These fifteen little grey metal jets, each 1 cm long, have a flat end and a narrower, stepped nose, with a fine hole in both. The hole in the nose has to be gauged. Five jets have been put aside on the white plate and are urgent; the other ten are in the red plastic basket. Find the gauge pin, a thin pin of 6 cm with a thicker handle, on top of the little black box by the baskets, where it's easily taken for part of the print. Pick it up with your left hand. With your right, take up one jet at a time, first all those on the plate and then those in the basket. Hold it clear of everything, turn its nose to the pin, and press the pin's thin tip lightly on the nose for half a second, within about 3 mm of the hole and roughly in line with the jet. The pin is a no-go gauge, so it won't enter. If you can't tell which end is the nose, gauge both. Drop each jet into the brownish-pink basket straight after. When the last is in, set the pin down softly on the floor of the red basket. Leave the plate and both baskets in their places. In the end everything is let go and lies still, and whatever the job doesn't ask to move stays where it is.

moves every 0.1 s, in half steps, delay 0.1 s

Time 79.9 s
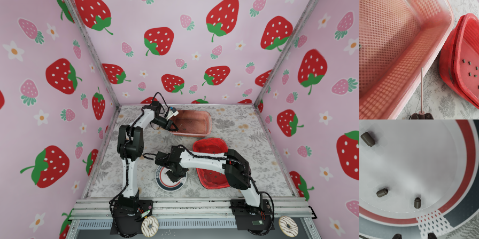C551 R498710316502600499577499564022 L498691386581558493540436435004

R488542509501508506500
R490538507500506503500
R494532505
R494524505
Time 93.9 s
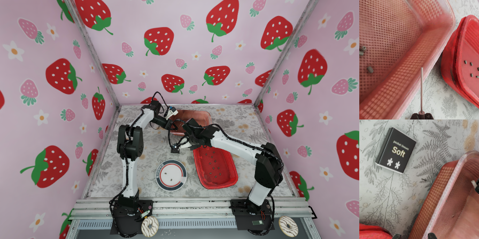C551 R507688359469586540468451581022 L497691387581558494541437434004

R406588363432570511500 L501500496
R406568369438574506500
R411556372442576501500 L501494498
R430536394451572495500 L501494498
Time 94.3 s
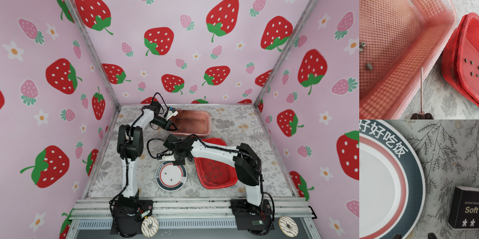C551 R489703338474595518495480598022 L497692386581559493541436435004

R451526412460564490500 L500494500
R480512444473548489500 L502494501
R500504467482534491500 L502494501
R513502482489520492500 L502494501
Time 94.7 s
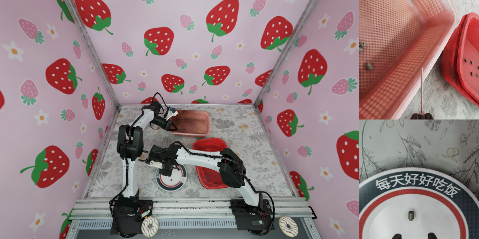C551 R478707325479597508522497598022 L497692386581559493541436435004

R512500491493512492500 L502494501
R509502492496506495500 L502494501
R508502493496502495500 L502494501
R510502493 L500494500
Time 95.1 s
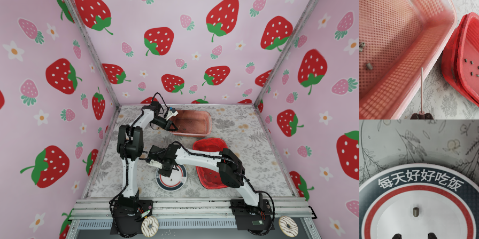C551 R479707325481598506528499596022 L497692386581559493541436435004

R508502493 L500494500
R506502495 L500496500
R502500497 L500496500
L500496500
